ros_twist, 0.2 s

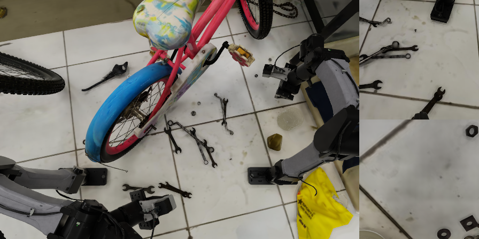R 360 -424 99, 4 6 -100, 92 -39 1, 91. L -47 38 243, 26 -73 -63, -94 -33 -1, 0. Camera 51 1 874, 21 -1 -98, 0 -100 1

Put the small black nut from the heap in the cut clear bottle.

right_twist: {linear: {x: 0.113, y: 0.041, z: -0.010}, angular: {x: 0.09, y: 0.00, z: 0.27}}
right_gripper: {position: 0.092}
left_twist: {linear: {x: 0.000, y: 0.000, z: 0.000}, angular: {x: 0.00, y: 0.00, z: 0.00}}
left_gripper: {position: 0.000}
